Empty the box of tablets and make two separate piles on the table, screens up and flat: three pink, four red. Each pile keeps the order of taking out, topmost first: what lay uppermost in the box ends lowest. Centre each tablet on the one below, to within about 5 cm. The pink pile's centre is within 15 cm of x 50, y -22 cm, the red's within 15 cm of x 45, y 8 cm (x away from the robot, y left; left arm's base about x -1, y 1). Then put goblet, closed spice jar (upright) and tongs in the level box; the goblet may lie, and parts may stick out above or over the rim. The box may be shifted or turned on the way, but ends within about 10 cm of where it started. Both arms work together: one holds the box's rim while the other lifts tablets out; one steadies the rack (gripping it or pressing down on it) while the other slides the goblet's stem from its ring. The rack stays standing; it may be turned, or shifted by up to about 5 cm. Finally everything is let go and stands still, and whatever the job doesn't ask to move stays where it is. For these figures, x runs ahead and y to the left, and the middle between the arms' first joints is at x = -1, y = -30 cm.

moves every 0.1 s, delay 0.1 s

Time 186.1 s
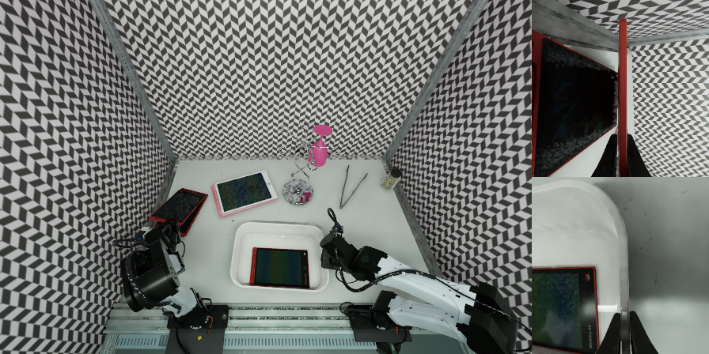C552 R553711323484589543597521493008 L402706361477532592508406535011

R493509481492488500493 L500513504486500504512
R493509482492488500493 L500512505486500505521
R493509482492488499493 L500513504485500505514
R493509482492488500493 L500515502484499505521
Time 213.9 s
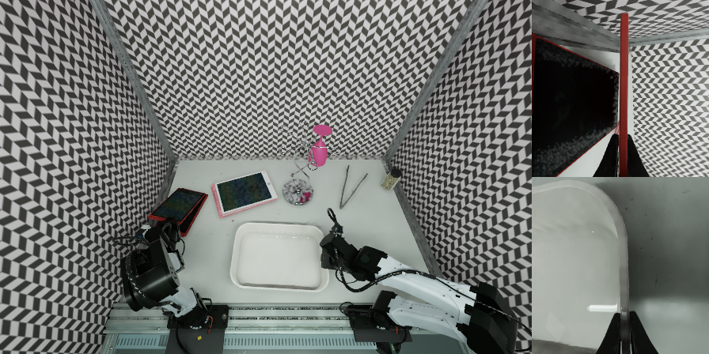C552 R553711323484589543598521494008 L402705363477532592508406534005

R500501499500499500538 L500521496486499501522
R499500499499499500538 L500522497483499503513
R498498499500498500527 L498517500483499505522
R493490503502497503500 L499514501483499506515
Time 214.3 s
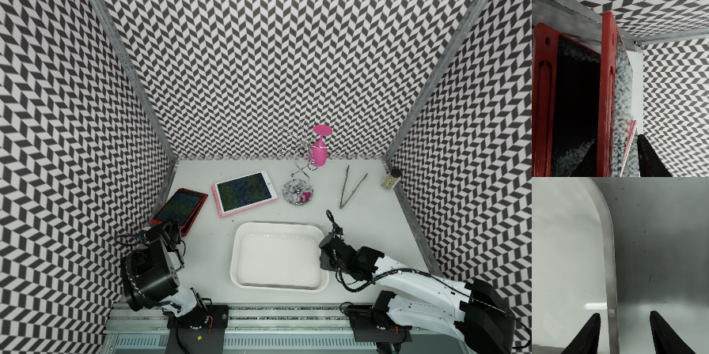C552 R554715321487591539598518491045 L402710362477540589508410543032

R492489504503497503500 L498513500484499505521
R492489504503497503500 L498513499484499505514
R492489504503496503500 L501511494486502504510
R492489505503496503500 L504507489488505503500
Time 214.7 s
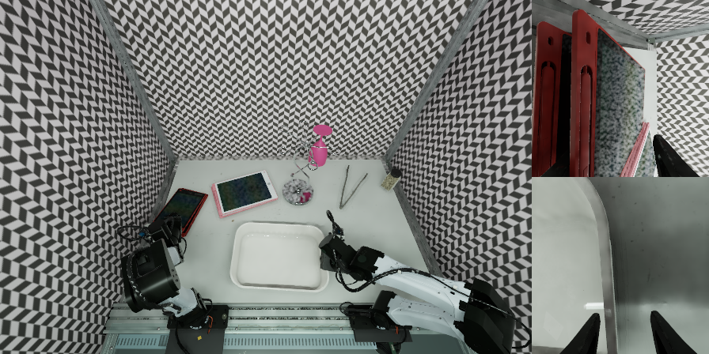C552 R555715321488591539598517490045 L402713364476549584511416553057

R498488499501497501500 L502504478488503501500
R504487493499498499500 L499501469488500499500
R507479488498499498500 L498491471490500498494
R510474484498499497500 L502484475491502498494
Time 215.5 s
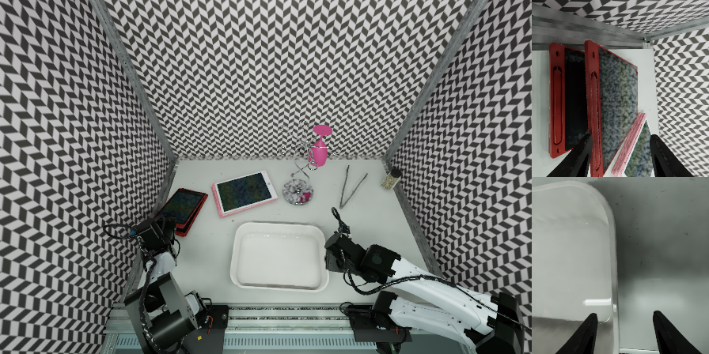C552 R557700317488591540598516493051 L402699357478551583519419555050

R502447523511494498508 L514471511506514510500
R503455526511495497505 L516483511504514509500
R505463527510496496500 L516486511505514509500
R503474520507496495500 L514489510504512508500
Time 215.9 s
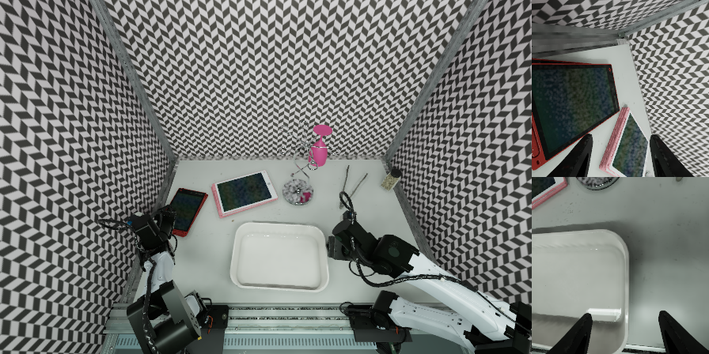C552 R556683324485586549598518497060 L405689360484542589532417545050

R503472522508497496506 L515491512504512508500
R502469524508497497506 L517494513504513508500
R503463529510497497500 L520495514504515509500
R501470524509497498500 L516496510504512508500
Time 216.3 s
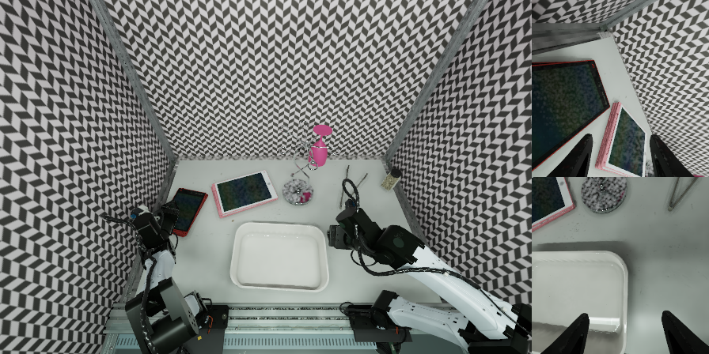C552 R558675331487582555599516499065 L409687364492536593542417536050

R502471523509497497505 L517497510504512508500
R502469526509497497505 L519498511504513508500
R502461531511497497500 L522501512504515509500
R501467525510497498500 L518503509503512507500
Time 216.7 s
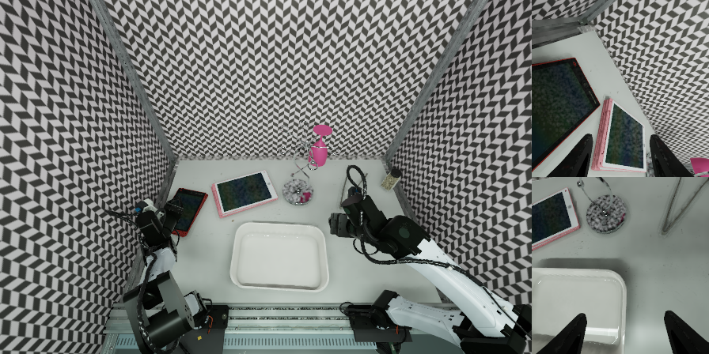C552 R559666338489578561599514501070 L413685368501530595551418525050

R501468525510496498506 L518502509503512508500
R501467528510497497506 L520501510504513508500
R501460534512497497500 L523502511504515508500
R498466528511497498500 L519502509503512507500
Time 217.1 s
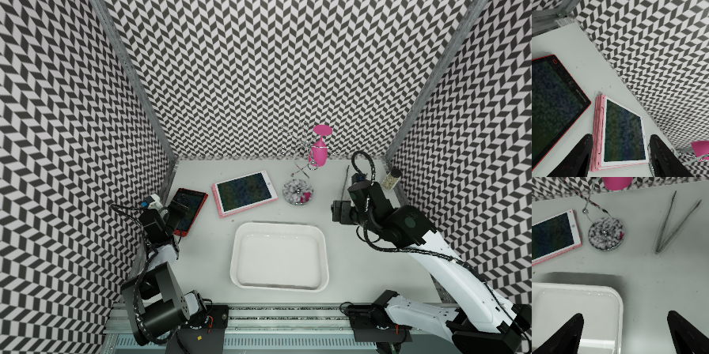C552 R561657345491574567599511502075 L418685371510526596559420515050

R500467528511497498505 L519500510504512507500
R501465530511496497505 L520498511505513508500
R502460536513497497500 L523498513506514508500
R499466530512496498500 L518496511505512507500
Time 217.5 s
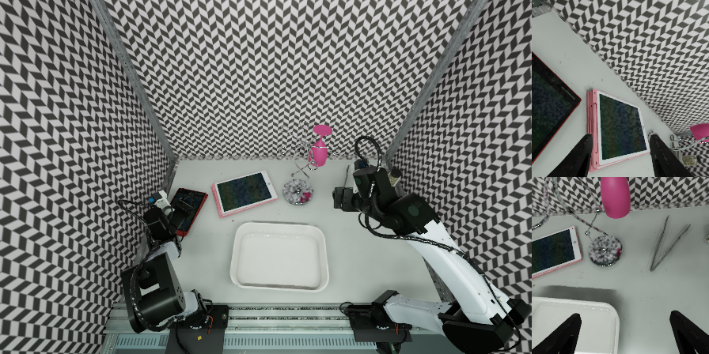C552 R563649353493569572600507503080 L423687374520523595564423505050

R498467531512496498506 L519494512506512507495
R498466534512496497506 L520494513507513508495
R499461539513496496500 L522496515507514508500
R497466533512496497500 L519498512505512507500
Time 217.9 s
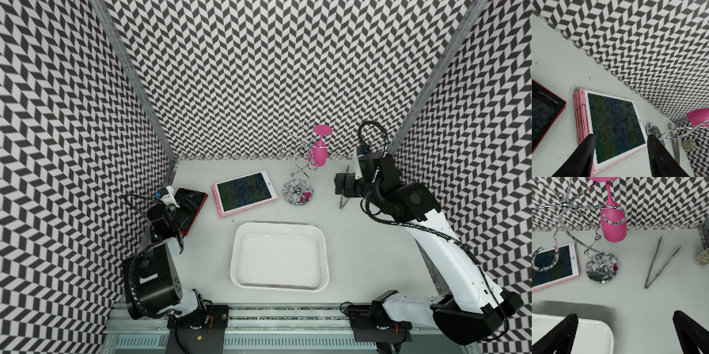C552 R564642360495564577600503504085 L428686377529519594567426495046

R496471529511496498505 L517497510505511506500
R496476526510496498505 L516496509505509505500
R496477527509497499500 L515498508504509505500
R495478525508497499500 L514499507503508504500
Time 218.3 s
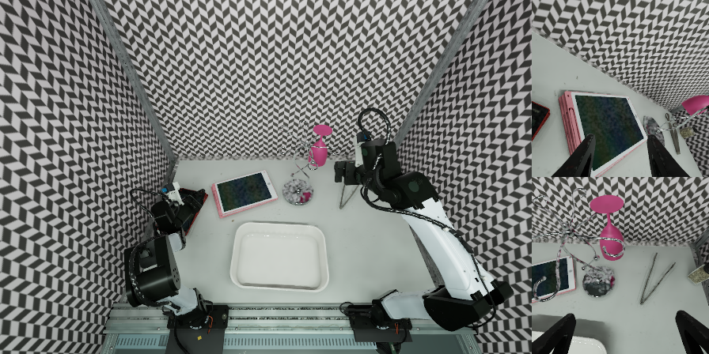C552 R565635369497558581600498505090 L434686380539516591569430482046

R495480522508497500500 L511499506502506504500
R495482518508497500500 L509500506502505503500
R496483516507497501500 L508501505501505503500
R495482516507497501500 L508502505501505503500
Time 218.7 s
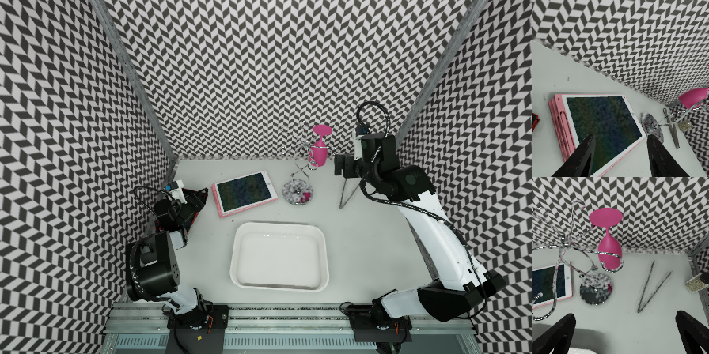C552 R566632374498556583600496505090 L436686381543514589570432477046

R494482517507497501500 L508501505501504503500
R494484516507497501500 L508501505501504502500
R494486514506497501500 L506501505500504502500
R495487511506497502500 L505501504499503502500
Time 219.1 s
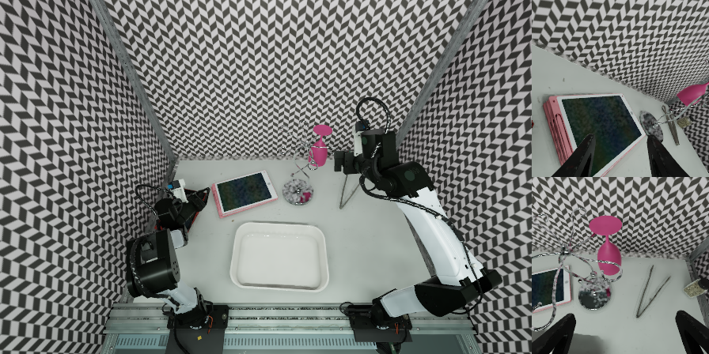C552 R566630376498554584600495506090 L438686382546513588570434473046

R494487509506497502500 L504501503
R494488508505497502500 L503503502
R494489507505497502500 L503504502
R494489507505497502500 L503504502
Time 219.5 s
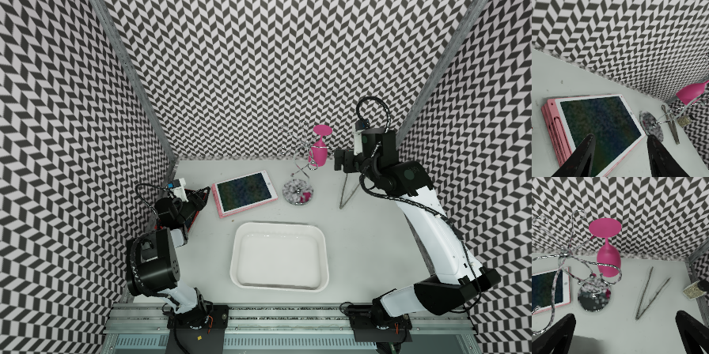C552 R566630378498553585600495506090 L438685383547512587570435471046

R495490506504497502500 L503504501
R496493505503498501500 L502505500
R498496503 L501504500
hold
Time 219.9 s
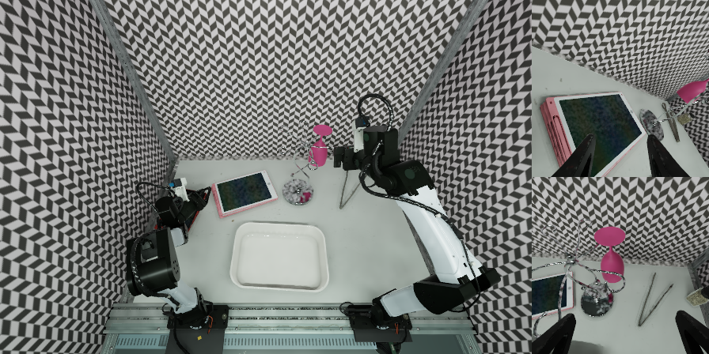C552 R565627379495550586600496508090 L439686383548514587570435471046

hold
hold
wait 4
R500500515500501500500 L509500506503505502500
R499499530501502499500 L519500511506510503500
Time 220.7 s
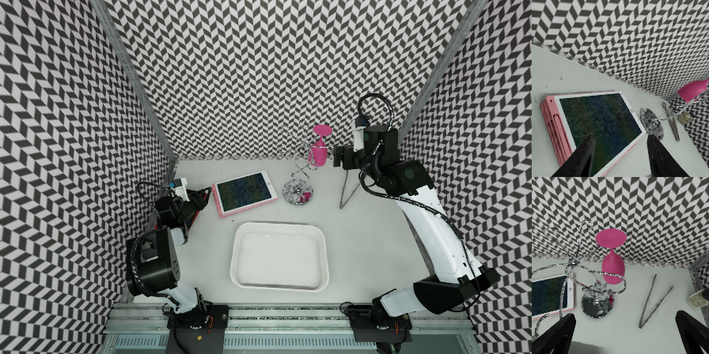C552 R564627379495549587600496509090 L439686383548515587570435472046

R499498535502502499500 L523500512507513504500
R496503537 L528499512509515505500
R494503536 L530496513511517506500
R494499529 L526495511511515506500
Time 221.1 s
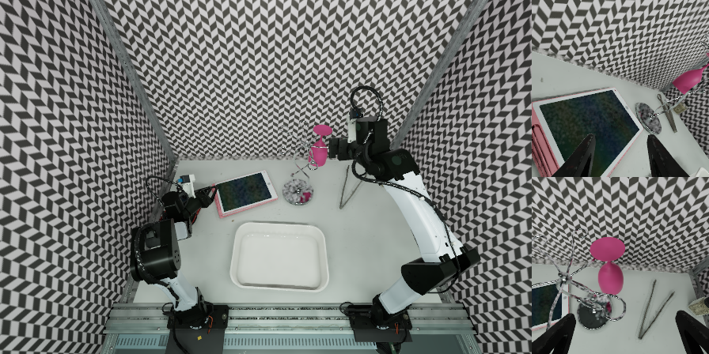C552 R563629391497550587600495506090 L446688388559513580568438460046

R493503531501500500500 L528496510511516506500
R492507533 L530497509511517506500
R494506528 L526498508510514504500
R494511527498500499500 L531500508510516504500
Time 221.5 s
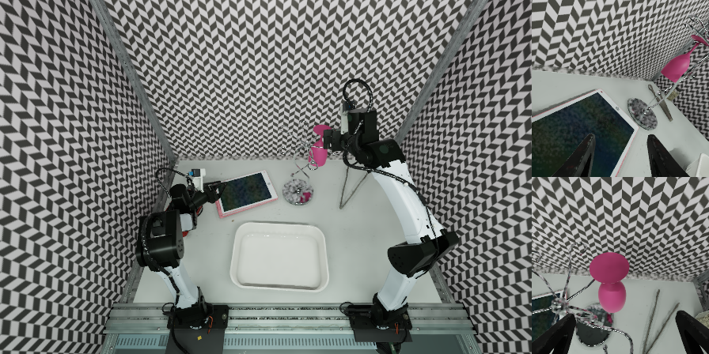C552 R561630402497548588600495506090 L456687393571509570563446444046

R494510527 L535501508511518505500
R495504519 L527499507510514504500
R497507513 L530499506510515504500
R499507509498500500500 L532501505510517504500
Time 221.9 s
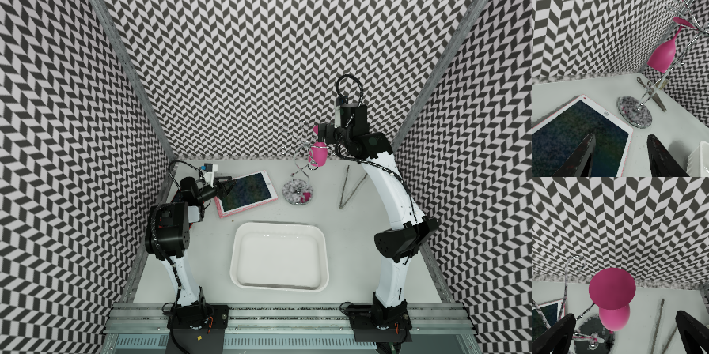C552 R559632411497547588600495506090 L466687397581506558554454430046

R499503507 L526502505508514503500
R500506503 L532504504508515503500
R500506500 L534507503507516503500
R500505499 L528506504506514503500
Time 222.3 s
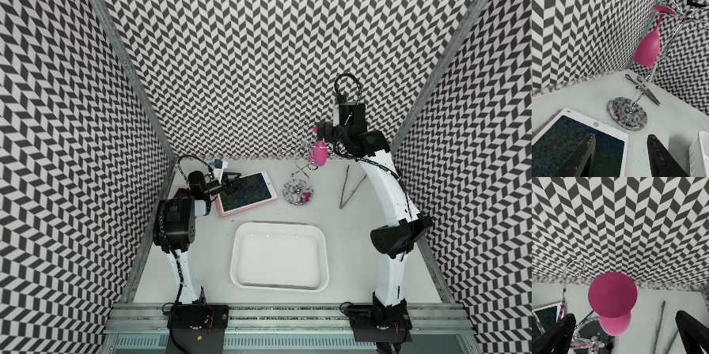C552 R558632414497547588600495506090 L476686399589503546543464417046

R501505499 L532508503506515503495
R501505499 L534509503506516503495
R500505499 L529509503505514502500
R500504499 L533511502504515502500
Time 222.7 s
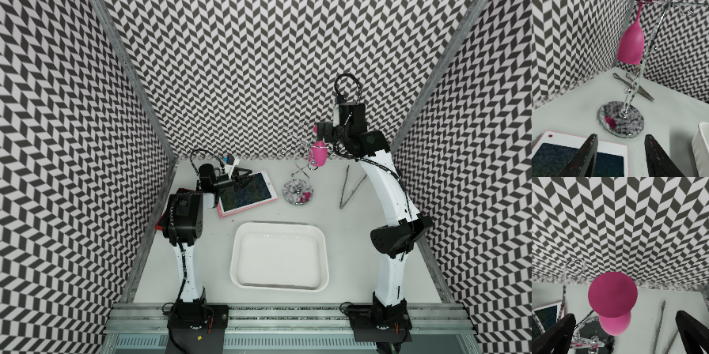C552 R558632414497547588600495506090 L487685402595501531530475408041

R500503500 L534511502504516503500
R500502500 L526510503503512502500
L528511501503513502500
L530513501502514503500
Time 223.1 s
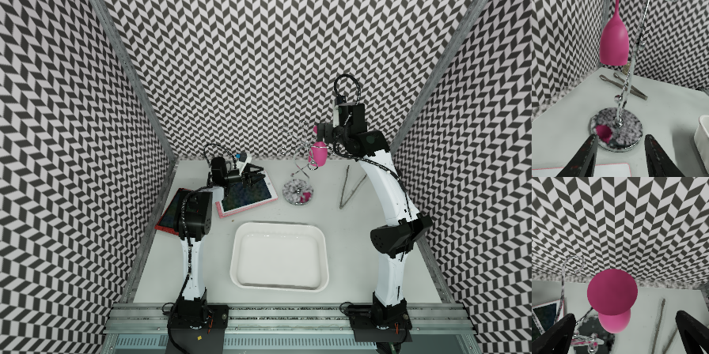C552 R558633413497549587600495506090 L498685404599501516516484403041

L534512504503514503500
L536511503503514502500
L536510502502513501500
L535508503502511500500
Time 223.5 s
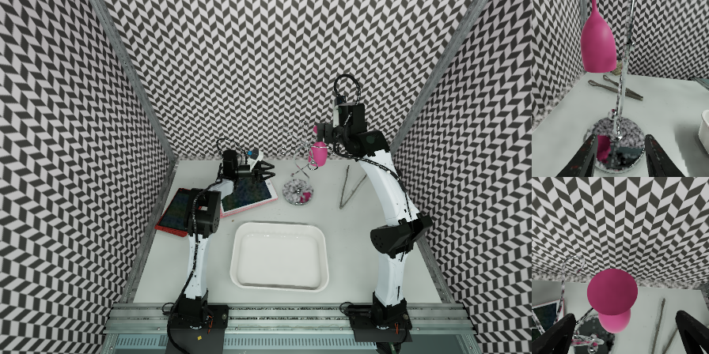C552 R558633413497549587600495506090 L510685406600502502502494400041

L534505504501507499500
L534502503501505498500
L534502502499502496500
L532502502497500496500
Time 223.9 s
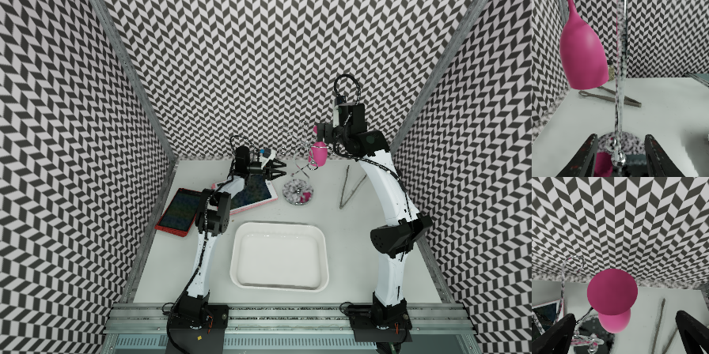C552 R558633413497549587600495506090 L522684407600500492492501400041

L523505503495498496500
L518505504495497497500
L515505506495496497500
L513505506496496498500
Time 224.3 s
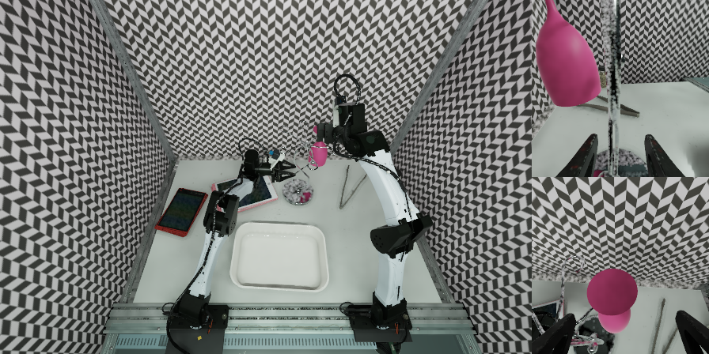C552 R558633413497549587600495506090 L531684405599496489489501401041

L513506505495497498500
L511507505495497499500
L509509505495497499500
L508510505496497499500
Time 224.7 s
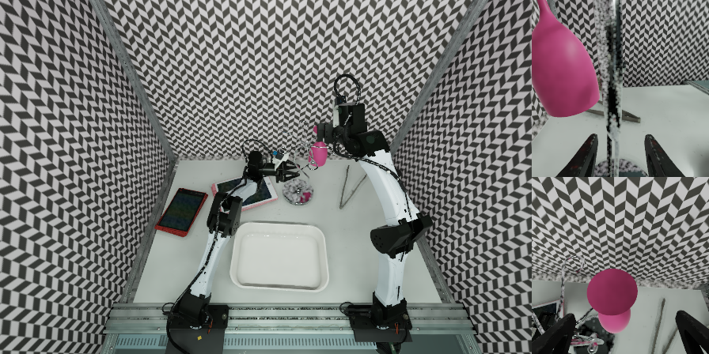C552 R558633413497549587600495506090 L535684404599494489489501401041

L507510504496498500500
L508510504496498500500
L507510504496498500500
L504509505496498500500
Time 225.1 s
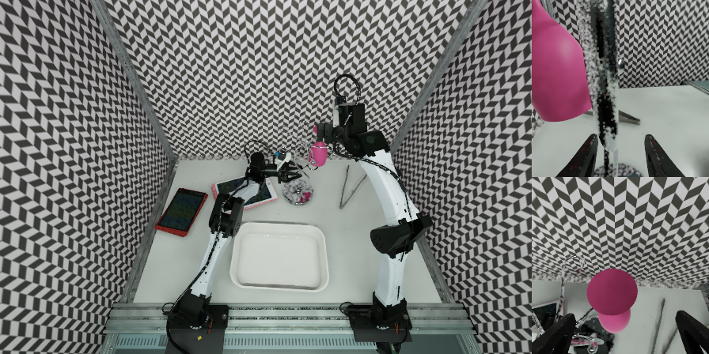C552 R558633413497549587600495506090 L537684404599494488488502401041

L502510506495497500500
L500509506495497500500
L500508506496497500500
L500509506496497501500
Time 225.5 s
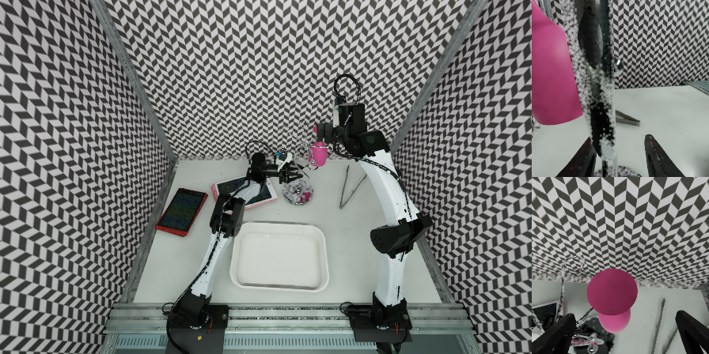C552 R558633413497549587600495506090 L539684404599493488488502401041

L500509505496497501500
L500506504497498501500
L499505503
L499505501
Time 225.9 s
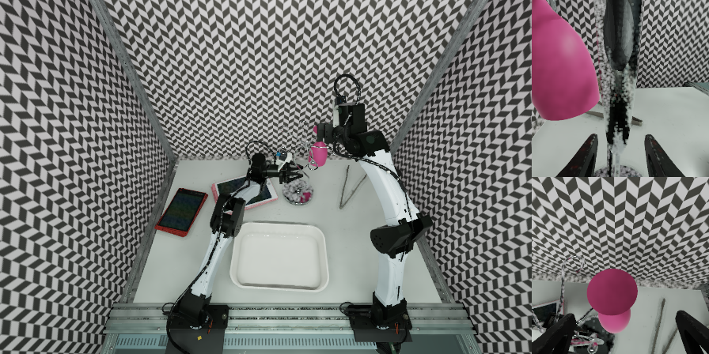C552 R558633413497549587600495506090 L539685405599493490490500401041

L499504501
L499503500
L499503500
L499502500
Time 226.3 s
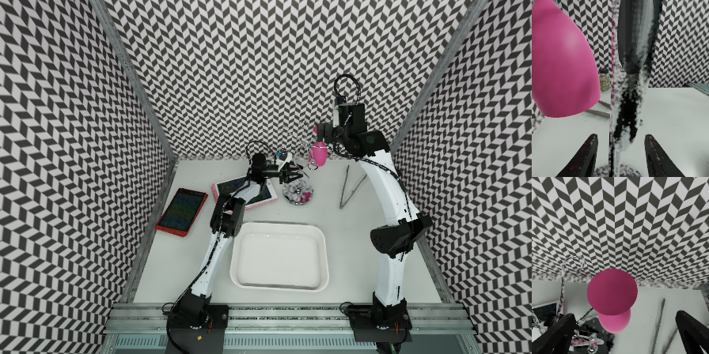C552 R558633413497549587600495506090 L539686405599494490490498400041

hold
hold
hold
L499501500500500500460
L500500499500500500460
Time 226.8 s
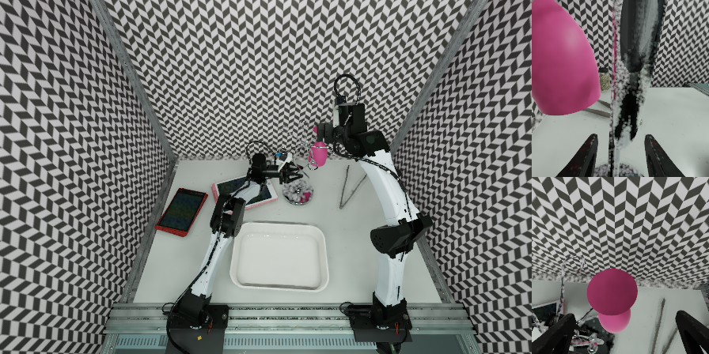C552 R558633413497549587600495506090 L539686405599494490490498400030

L500500499500500500482
L500500498501501500487
L500500498500501500487
L500500498500501500487
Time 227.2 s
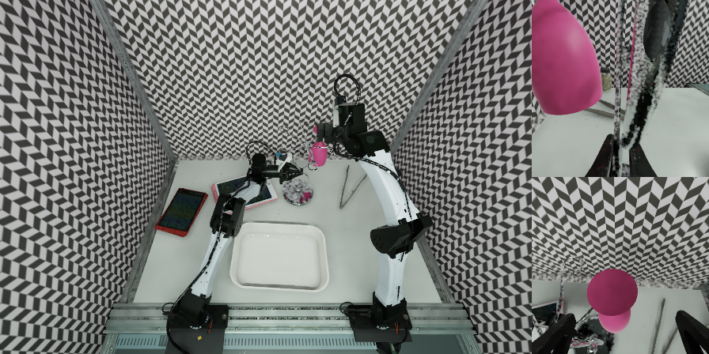C552 R558633413497549587600495506090 L539686405599494492491498400013

L500499498
L500498498501500499490
L501497496502500499490
L502496494
L504496490
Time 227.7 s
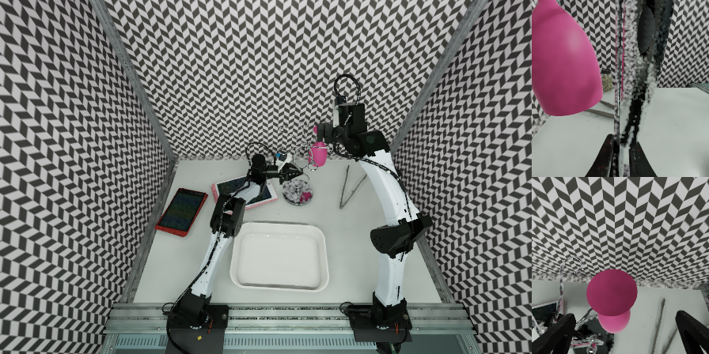C552 R558633413497549587600495506090 L539686405599493492492500400013

L506496486
L507496486
L509497485
L510497484499504501490
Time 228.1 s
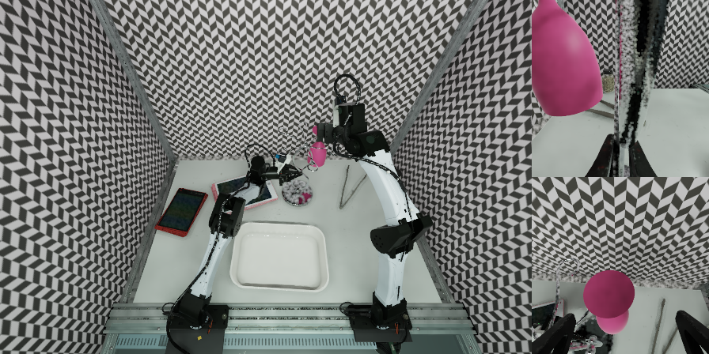C552 R558633413497549587600495506090 L538686404600492495495500400013

L511498482499504501490
L512498482499505501490
L512499482498505502490
L513499481497506502490
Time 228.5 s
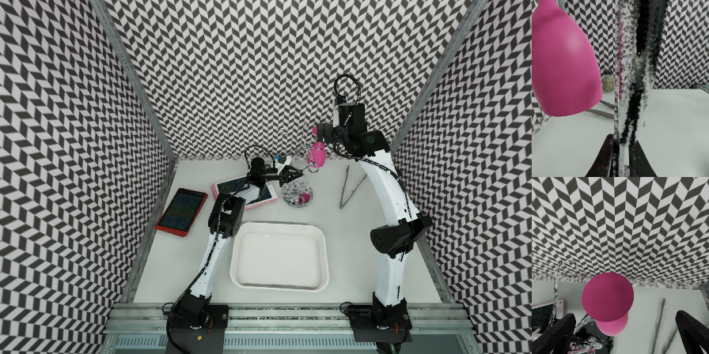C552 R558633413497549587600495506090 L538686403600492496496500400013

L513499482497506502490
L512499483498506502490
L512499484497506502490
L512499484497506502490
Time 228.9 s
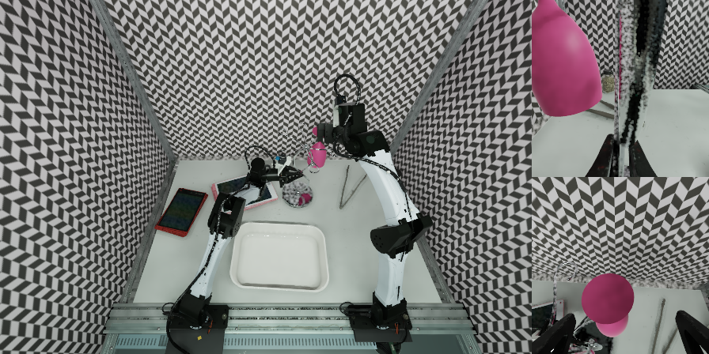C552 R558633413497549587600495506090 L538686403600492497497500400013

L512499485497506502490
L512499485498506502490
L511499486498506502490
L508499489498505502490
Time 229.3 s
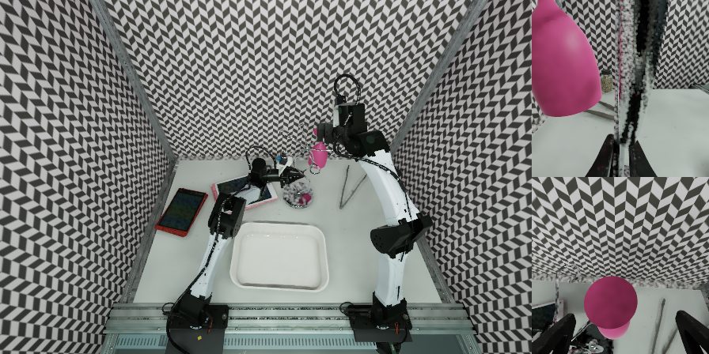C552 R558633413497549587600495506090 L540686401600492495495500400013

L504499492498504501490
L502499495498503501490
L501499496498503501490
L501499496498503501490
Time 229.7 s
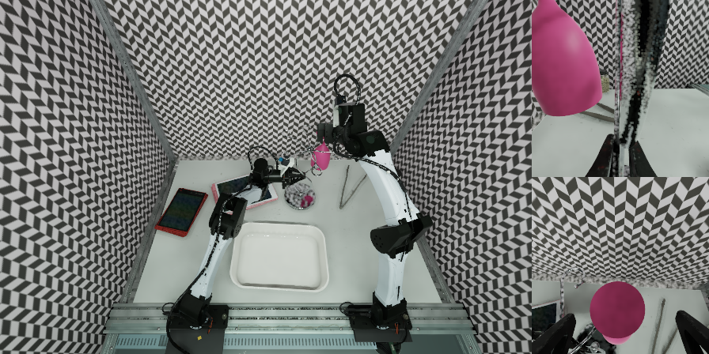C552 R558633413497549587600495506090 L541686400600493494494500400013

L501499496498502501490
L501499497
L500499498
hold
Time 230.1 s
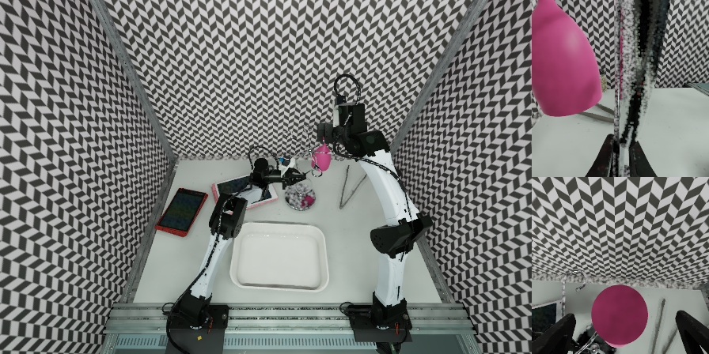C552 R558633413497549587600495506090 L541686398599493491491500400013

hold
L499499502
L499499502
L499499502
L499499502
L500499502
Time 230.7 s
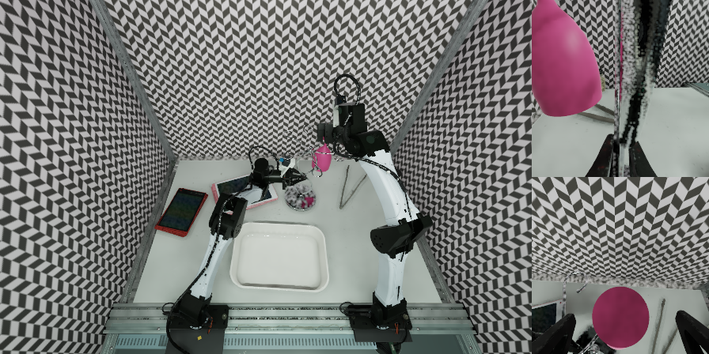C552 R558633413497549587600495506090 L541686398599493491491500400013

L499499502
L499500502
R496505500498499503500 L500499502
R493510499496498507500 L500500502
R494514507496499509500 L500499502
R496518513496499508500 L499499502
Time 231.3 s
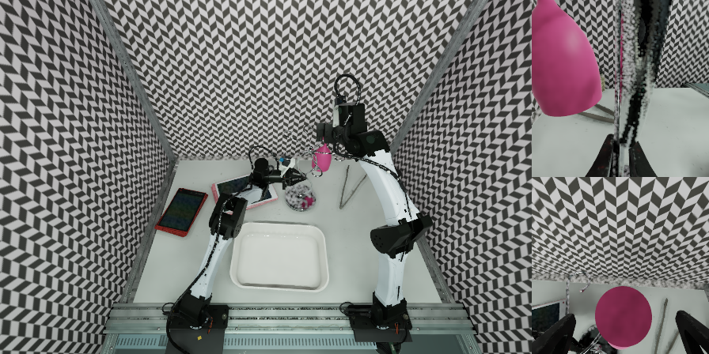C552 R558633413496549587600497507090 L541686398599494491491499400013

R497517513497500506500 L500500502
R498518512498500504500 L500500502
R497514510499500503500 L499499502
R498512509 L500500502
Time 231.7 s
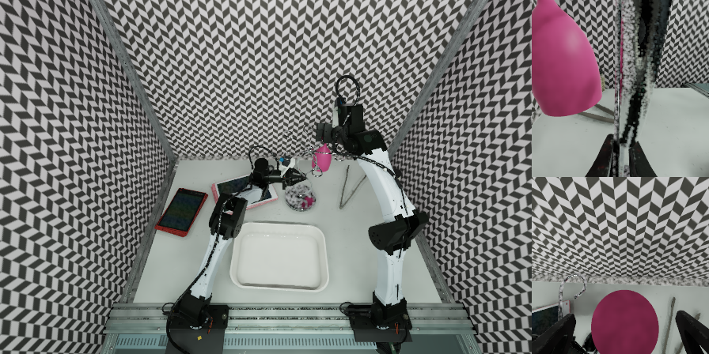C552 R558638417494551586600503506090 L541686398599494491491499400013

R499512506 L500500502
R499516504497500500500 L500500502
R499519501495500500500
R500515499496500500500
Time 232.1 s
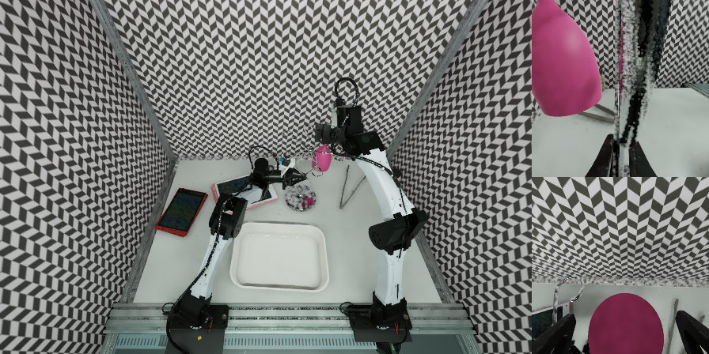C552 R558640419493550586600504506090 L541686398599493491491499400013

R500517498495500500500
R500518498495500499500
R500511498497500500500
R500508498
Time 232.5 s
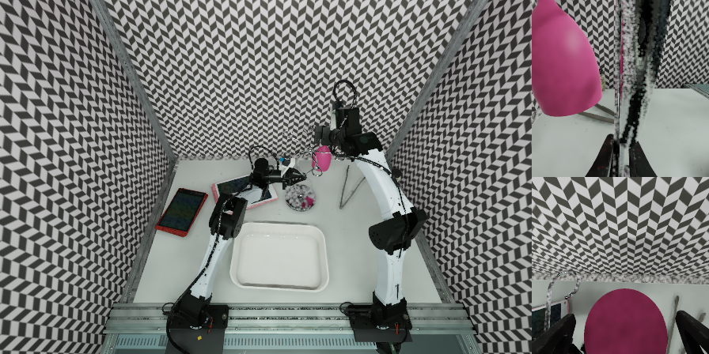C552 R558643419493553585600503506090 L541686398599493491491499400013

R500505498
R500502498
R500502498
R500502498
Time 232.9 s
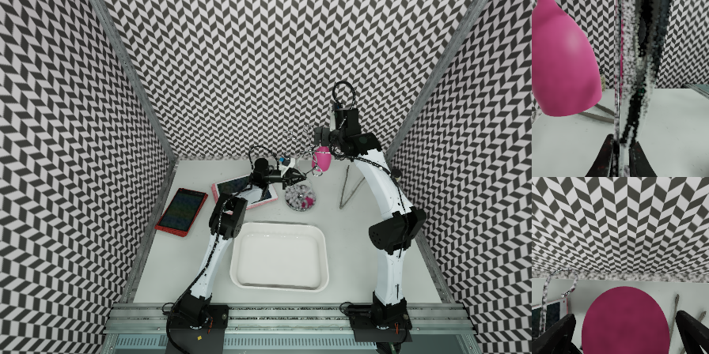C552 R558644419494554584600503506090 L541686398599493491491499400013

R500500498
R500497498
R501496498
R501495498
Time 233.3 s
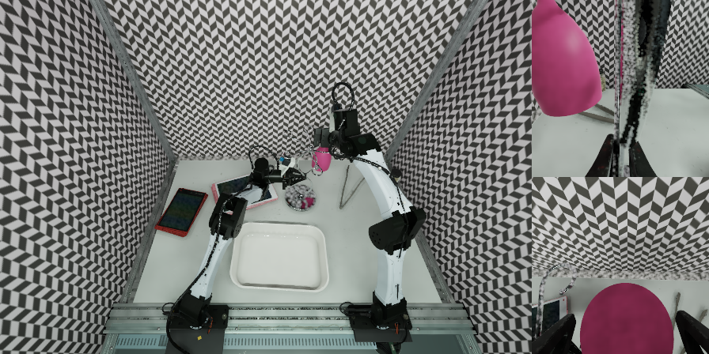C552 R558646419493555583600503506090 L541686398599494491491498400013

R501495498
R501494498
R500494498
R501495498501500500471
R501496498500500500471
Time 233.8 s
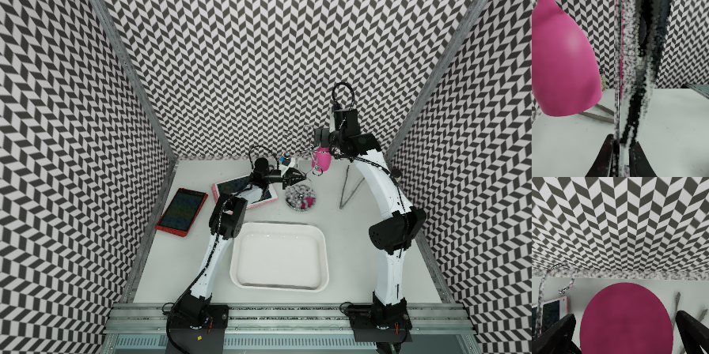C552 R558646419493555583600503506083 L541686398599494491491498400013

R501497499500500500485
R501499499500500500489
R500498500500500500489
R500498500500500500489
